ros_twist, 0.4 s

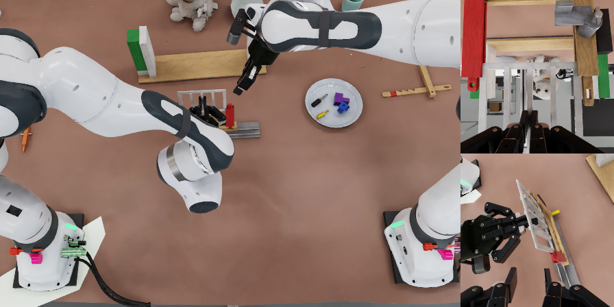R 337 -24 265, -22 44 -87, 91 -22 -34, 37. L 332 81 196, 97 4 -26, -4 100 0, 7. Camera -298 -1 1232, 41 1 -91, -1 -100 -1

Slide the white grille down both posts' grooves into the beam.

right_twist: {linear: {x: 0.000, y: 0.000, z: 0.000}, angular: {x: 0.00, y: 0.00, z: 0.00}}
right_gripper: {position: 0.037}
left_twist: {linear: {x: 0.001, y: -0.001, z: -0.101}, angular: {x: 0.00, y: 0.00, z: 0.00}}
left_gripper: {position: 0.000}
